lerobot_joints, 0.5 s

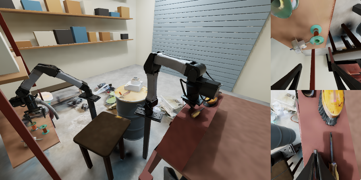R joints -114 86 82 -84 -26 -87, -34 -569 203, 40 -20 -89, -44 -90 0, 9. L joints 142 136 95 -56 -29 75, -368 481 -31, -21 -46 -86, 90 -43 2, 80. Camera -638 -481 592, 79 36 -49, 42 -91 0
{"right_j1.pos": -113.9, "right_j2.pos": 85.7, "right_j3.pos": 81.6, "right_j4.pos": -83.6, "right_j5.pos": -25.8, "right_j6.pos": -87.2, "right_grip.pos": 10, "left_j1.pos": 141.7, "left_j2.pos": 136.2, "left_j3.pos": 94.6, "left_j4.pos": -56.2, "left_j5.pos": -28.6, "left_j6.pos": 75.1, "left_grip.pos": 87}

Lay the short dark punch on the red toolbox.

{"right_j1.pos": -112.5, "right_j2.pos": 85.5, "right_j3.pos": 84.3, "right_j4.pos": -86.7, "right_j5.pos": -25.4, "right_j6.pos": -85.5, "right_grip.pos": 23, "left_j1.pos": 141.7, "left_j2.pos": 136.2, "left_j3.pos": 94.6, "left_j4.pos": -56.2, "left_j5.pos": -28.6, "left_j6.pos": 75.1, "left_grip.pos": 88}
